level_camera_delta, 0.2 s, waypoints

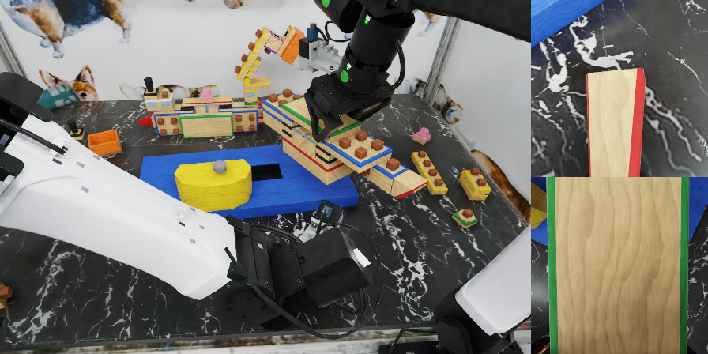R 109 296 446, -15 95 26, 84 -2 54, 64. L 72 464 304, 34 67 66, 86 7 -51, 22. Camera 505, 0 67 74, 100 0 0

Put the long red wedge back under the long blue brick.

R500500500500500500460 L474476509508513522478
